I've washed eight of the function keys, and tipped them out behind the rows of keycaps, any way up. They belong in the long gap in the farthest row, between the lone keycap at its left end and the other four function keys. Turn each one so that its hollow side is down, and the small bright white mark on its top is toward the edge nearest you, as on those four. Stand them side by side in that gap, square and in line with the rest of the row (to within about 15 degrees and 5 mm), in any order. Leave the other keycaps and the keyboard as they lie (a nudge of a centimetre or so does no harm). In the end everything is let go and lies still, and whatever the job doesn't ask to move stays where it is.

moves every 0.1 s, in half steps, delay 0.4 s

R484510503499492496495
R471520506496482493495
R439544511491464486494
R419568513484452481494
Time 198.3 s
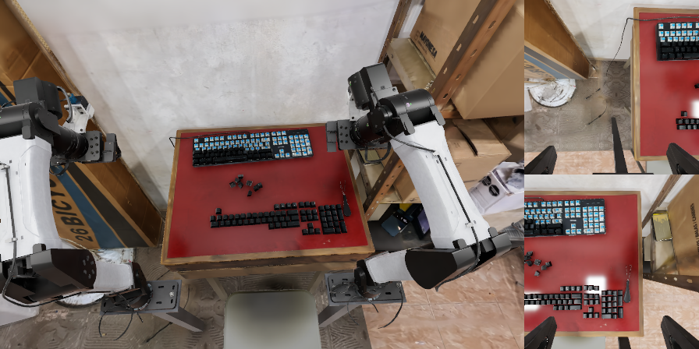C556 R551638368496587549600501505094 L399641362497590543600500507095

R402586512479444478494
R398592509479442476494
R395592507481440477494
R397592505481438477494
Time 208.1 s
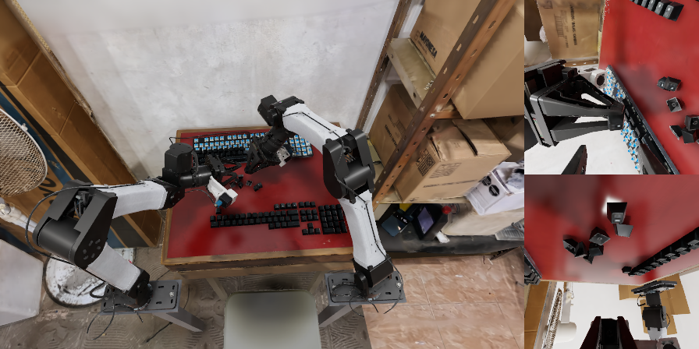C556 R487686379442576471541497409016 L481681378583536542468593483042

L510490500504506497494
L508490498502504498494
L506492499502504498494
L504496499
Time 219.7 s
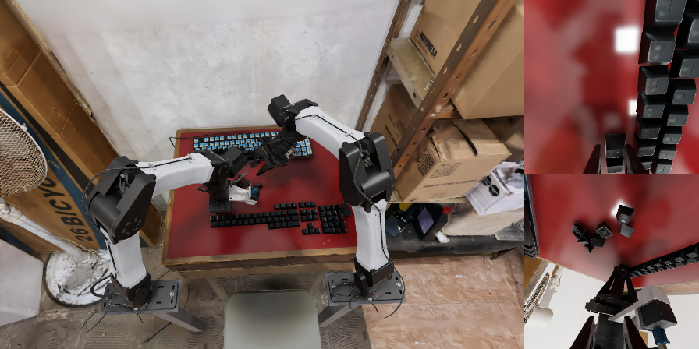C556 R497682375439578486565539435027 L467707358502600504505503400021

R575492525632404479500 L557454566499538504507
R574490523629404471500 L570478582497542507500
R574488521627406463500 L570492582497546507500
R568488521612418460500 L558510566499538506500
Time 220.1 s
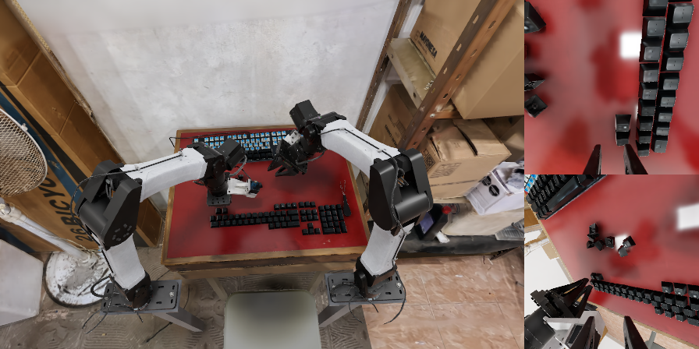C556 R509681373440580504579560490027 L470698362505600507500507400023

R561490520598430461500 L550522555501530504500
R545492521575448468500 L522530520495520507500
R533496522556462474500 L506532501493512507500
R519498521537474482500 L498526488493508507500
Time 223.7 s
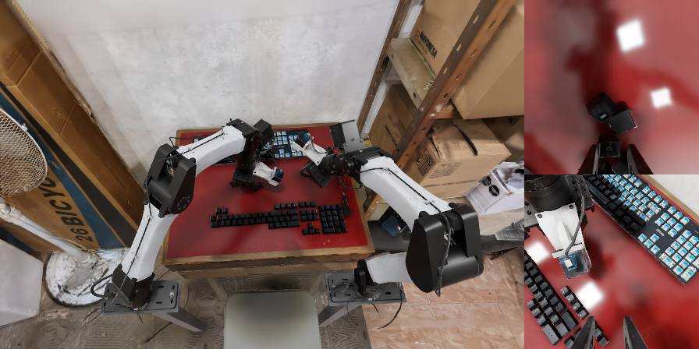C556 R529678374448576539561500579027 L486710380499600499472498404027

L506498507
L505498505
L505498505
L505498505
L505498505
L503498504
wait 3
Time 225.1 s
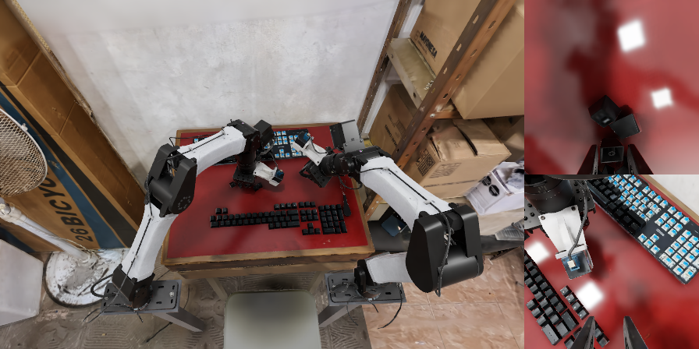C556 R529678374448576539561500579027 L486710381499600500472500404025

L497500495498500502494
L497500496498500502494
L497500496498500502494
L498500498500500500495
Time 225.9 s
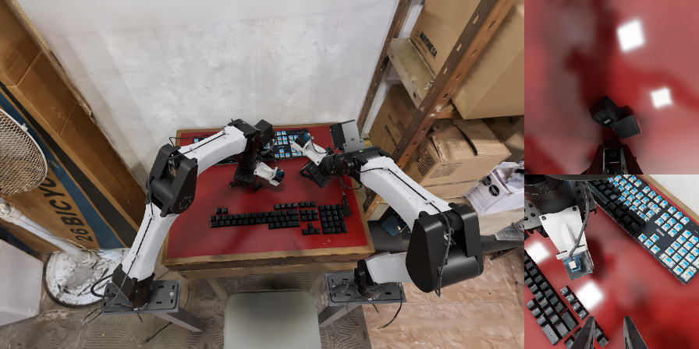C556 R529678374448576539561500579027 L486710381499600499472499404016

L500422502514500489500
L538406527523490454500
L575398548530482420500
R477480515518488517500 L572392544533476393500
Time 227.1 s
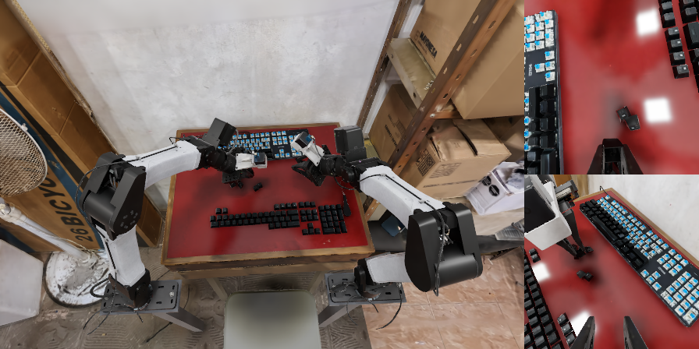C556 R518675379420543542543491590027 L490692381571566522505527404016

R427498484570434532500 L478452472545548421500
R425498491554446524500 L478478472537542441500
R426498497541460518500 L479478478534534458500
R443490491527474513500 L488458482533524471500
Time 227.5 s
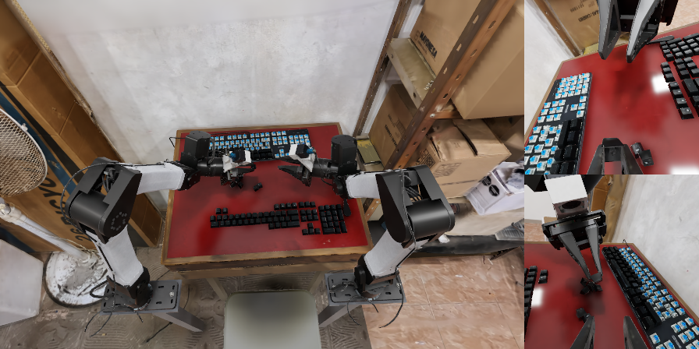C556 R509679381404515525521473594027 L492683382593530523511536407016

R457492489516482507500 L495446487530516479500
R472494485509488504500 L496452493526510486500
R481496490504492501500 L496466499518504490500
R490504492 L494476501513502493500
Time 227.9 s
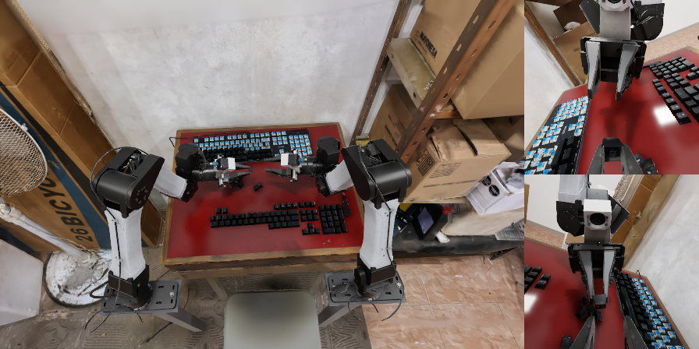C556 R496681382400502504502455589027 L489688380599508510506539408016

R494510493 L493480504511500494500
R497510495 L493480504509500496500
R497510495 L495482503509500496500
R497510495 L496486503507500496500
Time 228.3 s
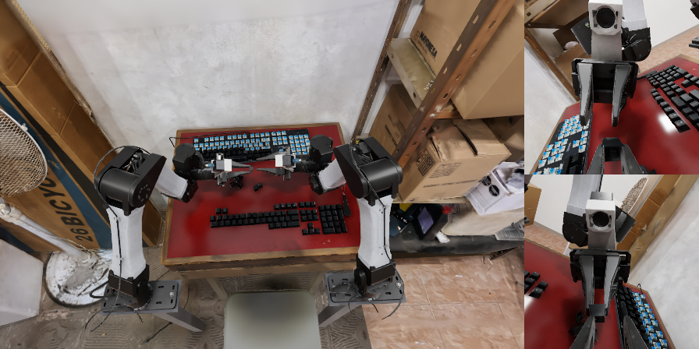C556 R493679381400500499499451587027 L490684379600503506504545411016

R497510496 L498490500
R500506498 L500494500
R500504500
hold
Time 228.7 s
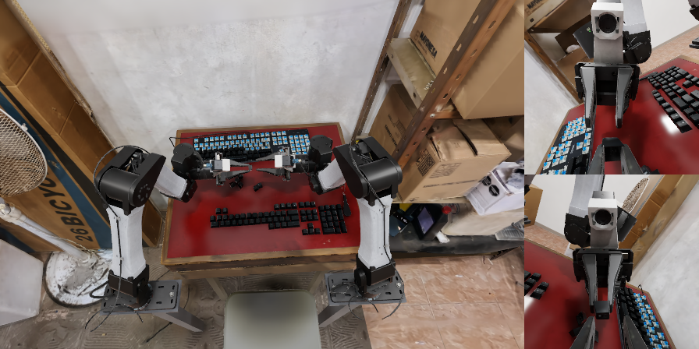C556 R493680381400500498498451587027 L489682379600502506504548412016

hold
hold
R494502499502498502500
R485502499506496501500
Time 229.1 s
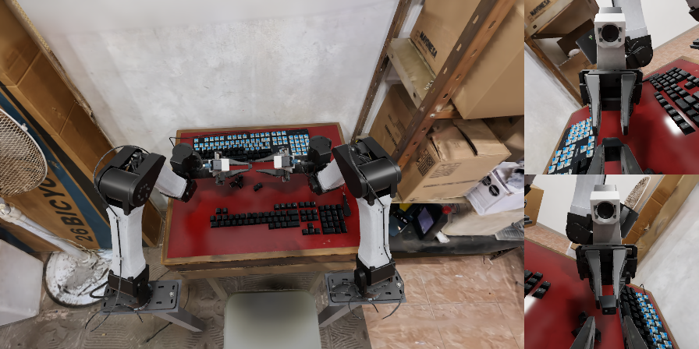C556 R492680381400501498498452588027 L489681379600501506505549413016

R485500499506496501500
R488492500507498503500
R491492504505498503500
R491494504
R489492504
R490490502504498501500
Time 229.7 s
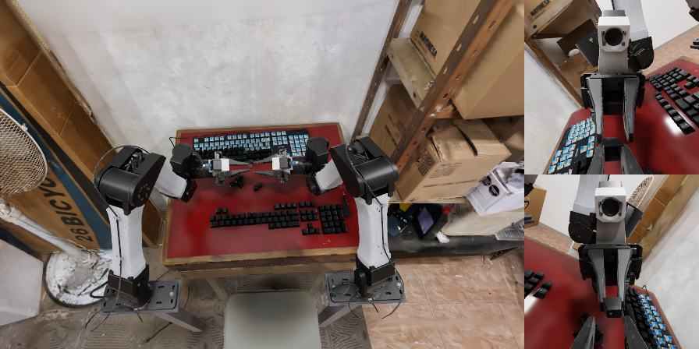C556 R491681380400501496496451587027 L489681379600501506505549413016

R493490504
R495492505
R497494505
R499494504
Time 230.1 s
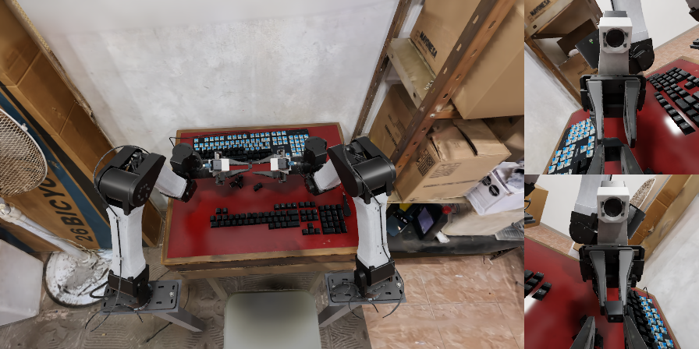C556 R489682380400500495495450587027 L489681379600501506505549413016

R499494504
R499494504
R499494504
R498496502
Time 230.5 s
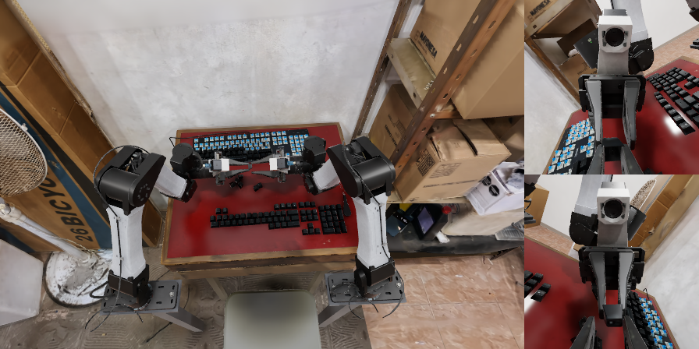C556 R489681380400500495495450586027 L489682379600501506504549413016

hold
hold
hold
R500498500500500500495
R500498500500500500495
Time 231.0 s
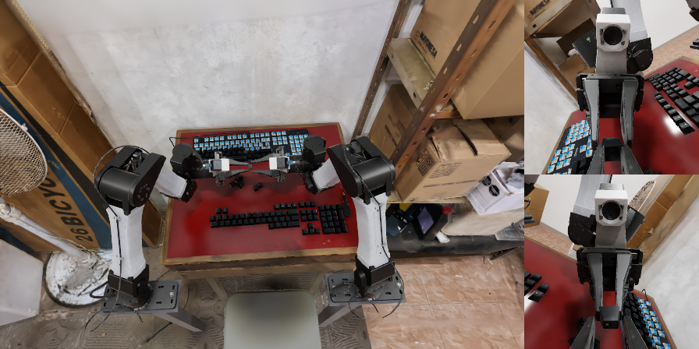C556 R489681380400500495495449586027 L489682379600501506504549413016

R500498500500500500494
R500498500500500502494
R500498500500500502494
R500498500500500502494
R500500500498500500494
R500500500500500500495
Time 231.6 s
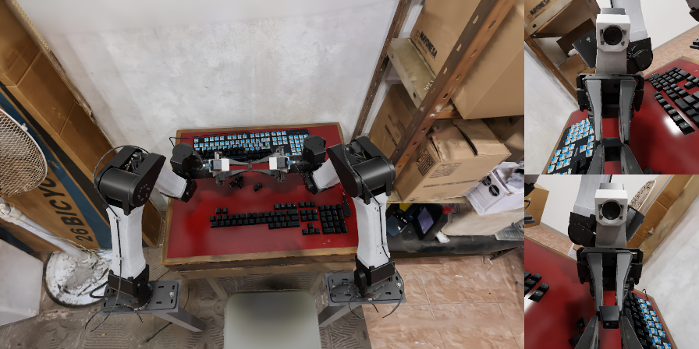C556 R489681380400500495495449586019 L489682379600501506504549413016

R500500500500500500495
R500500500500500500495
R500500500500500500507
hold
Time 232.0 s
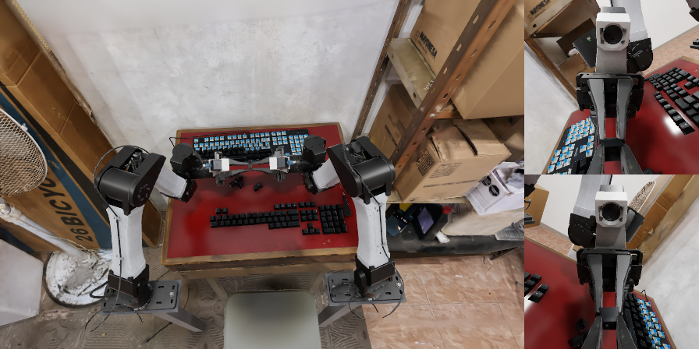C556 R489681380400500494495449586014 L489682379600501506505549413016

hold
hold
hold
L500500500500500500514
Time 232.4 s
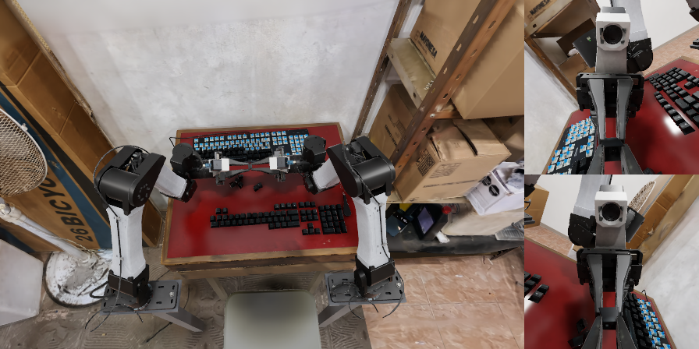C556 R489681380400500494495449586014 L489682379600501506505549413016

L498500500500500500510
L498500500500500500505
hold
hold
hold
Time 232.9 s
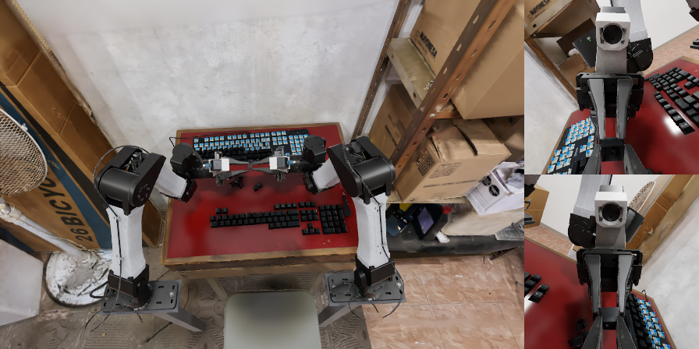C556 R489680380400500494495449586014 L489682379600501506505549413027

R519502502498506498500 L480500500496494503500
R537502502496510499500 L461500500495490503500
R549522500477522486500 L445504501481478506500
R551536498460532476500 L442498504473472508500
R547540478450542455500 L429494494456458515500
R543548462442548436500 L418498486439446521500
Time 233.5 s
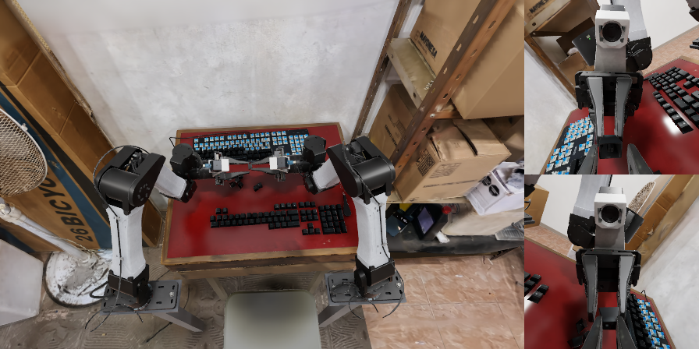C556 R491682380400501496496452588014 L486684379600503508506544410026

R544556448442546418500 L405500477428434527500
R545566440444540405500 L401508474421430531500
R548580437449532394500 L397520468417428535500
R555578440456526387500 L392532463414426540500
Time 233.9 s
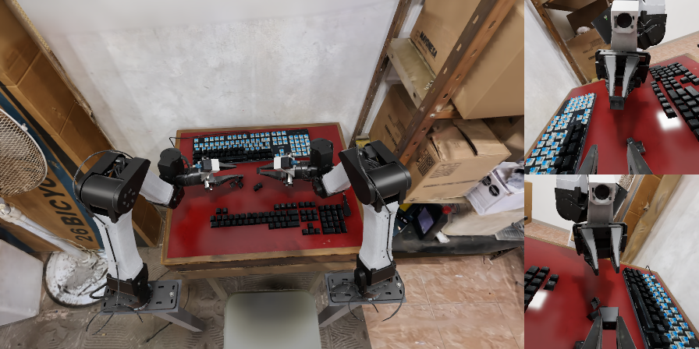C556 R497684378402516512506469595014 L476684377596512524520528406026

R559570439465514381500 L391536455415426544500
R565562438471508379500 L388530454418426548500
R563558440480498382500 L389512458425428550500
R564564442482490383500 L391504455431430553500
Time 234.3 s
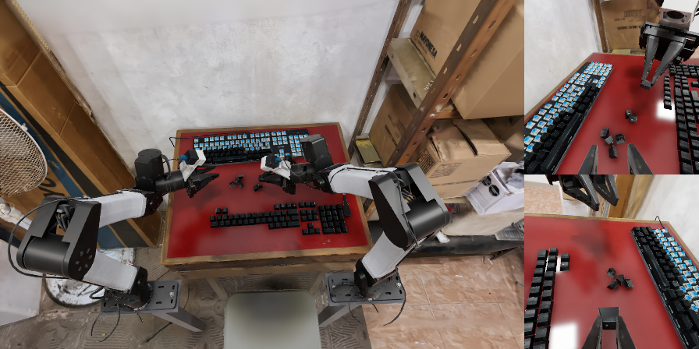C556 R498688372420558519512485598014 L461679373580535548549505413026

R557564451488488400500 L406500458443442549500
R548552464492486420500 L420496459452452543500
R546542474493490444500 L440498467466466532500
R539534482492492463500 L456498476474476524500
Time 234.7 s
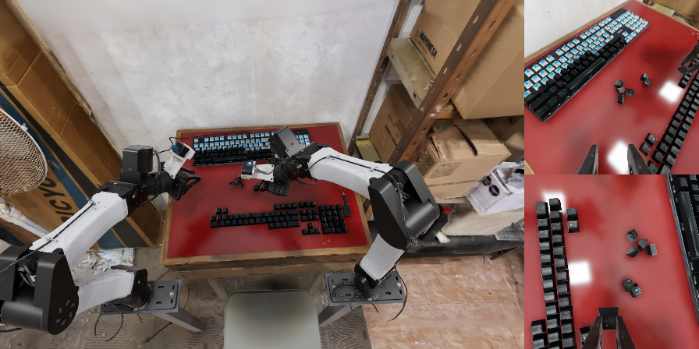C556 R498695365465593512502488599014 L445678369547571553579494439026

R534524487493496477500 L472500483483484516500
R526516488494496483500 L484492491490490512500
R519508492496496489500 L491486498497494507500
R514504491496496491500 L496484501
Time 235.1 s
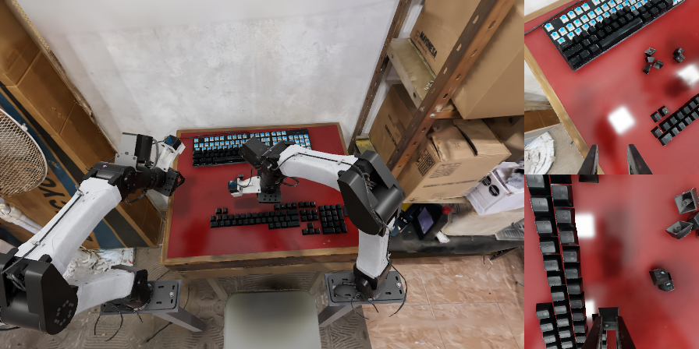C556 R501702362490599508495492600014 L436677365526585545589497454026

R512502491496496493500 L499484504
R512500491497496495500 L499484506
R512500491495496495500 L501482506
R511500492495496495500 L501484506
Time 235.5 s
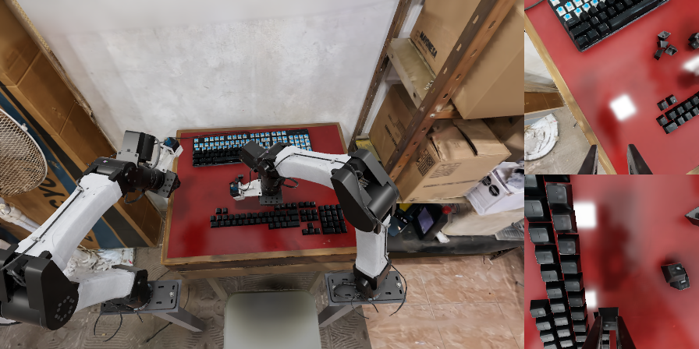C556 R502704362494600507495493600014 L435678363522588542590498456026

R511500492497498495500 L501490504
R507500494 L500494502
R505500497
hold
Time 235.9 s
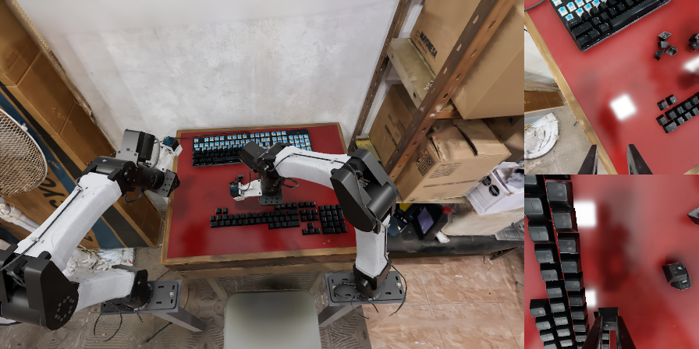C556 R503704361495600506494493600014 L435676364521588543590499457026

hold
hold
hold
R498508500498500500500
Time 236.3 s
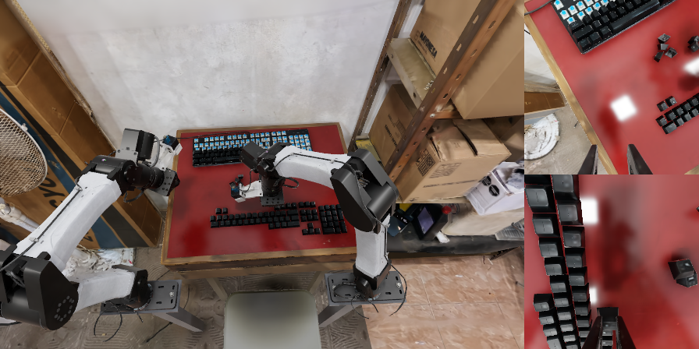C556 R504704361496600505493494600014 L435676364521588543590499457026

R498514500498502498500
R498516500495502497500
R498512500
R498510500
R500510500498502498500
R502512500
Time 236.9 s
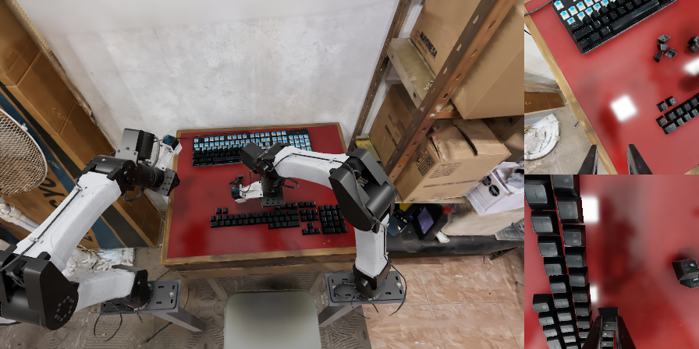C556 R504705360498600504493496600014 L435676364521588543590499457026

R504516499495502497500
R504516499
R504516499495502497500
R502510500
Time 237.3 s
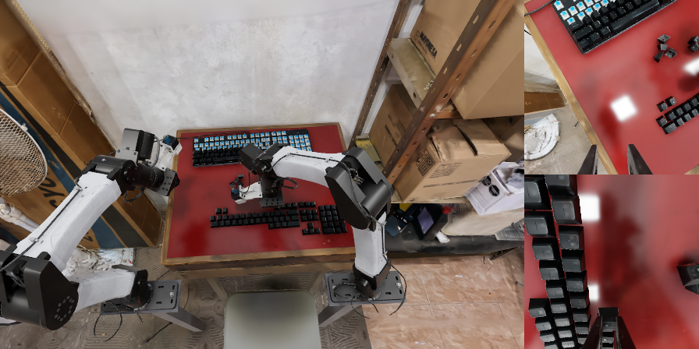C556 R504707360499600503493497600014 L435676364521588543590499457026

R502506502
hold
hold
hold
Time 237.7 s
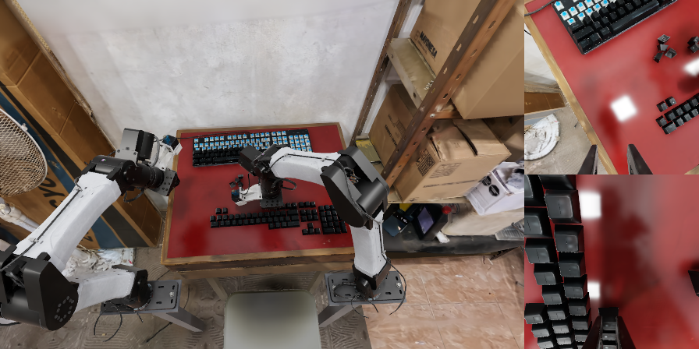C556 R504709360501600501493499600014 L435676364521588543590499457026

R502502500500502500514
R500502500500502500508
hold
hold
hold
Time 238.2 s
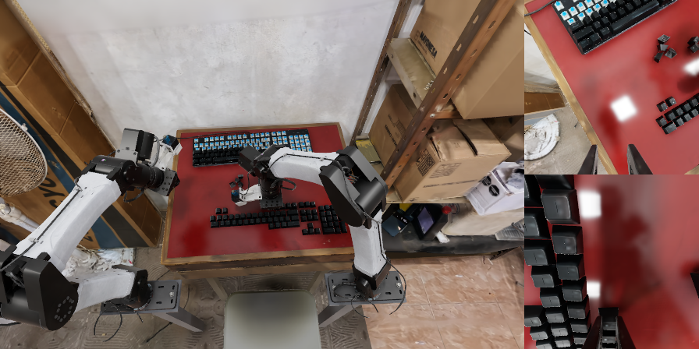C556 R504709360501600501493499600021 L435676364521588543590499457026

hold
hold
R500482502503502505500
R498462502508502509500
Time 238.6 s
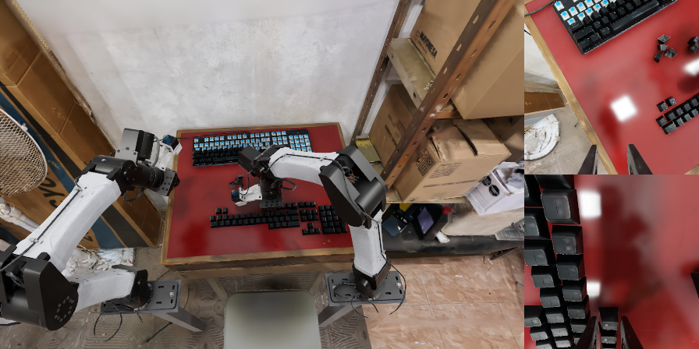C556 R504709360501600501493499600022 L435676364521588543590499457026

R499452504511502512500
R499442504513500514500
R495444507507526513500
R492450510500552512500
R484458520493590514500
R471460528488618519500
R466470532482638520500
R467484529475650519500
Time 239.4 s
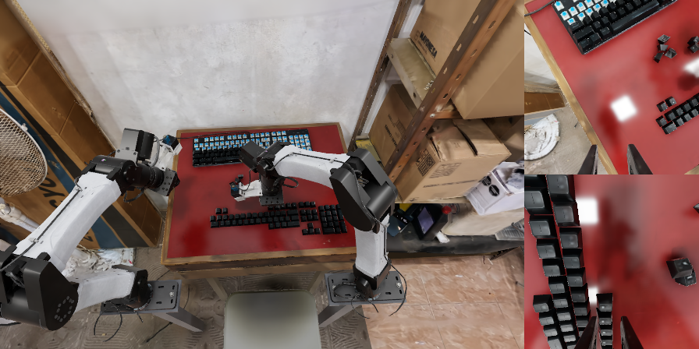C556 R504703361496600505502495600022 L435676364521588543590499457026

R468490525469660517500
R466490525467668517500
R463490528464668516500
R463490530464666514500
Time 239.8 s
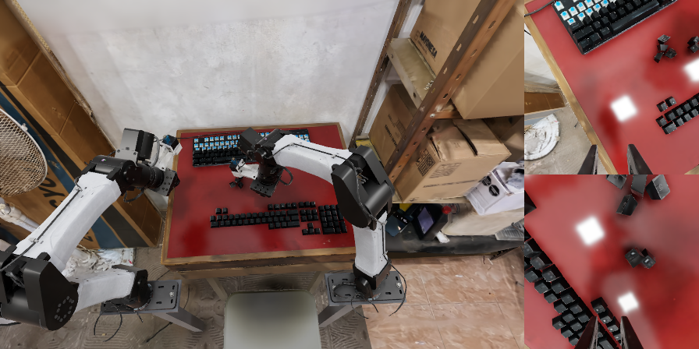C556 R498697368489599504566504575022 L435676364521588543590499457026

R463494530462662512500
R465496530461660510500
R466500532459656510500
R464502534459654509500
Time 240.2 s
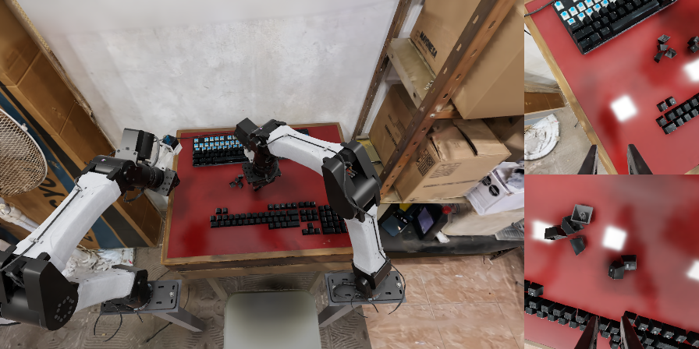C556 R493696373484599500598516514022 L435676364521588543590499457026

R468510533463634508500
R472514530467612507500
R485522517476576503500
R492526510484548501500
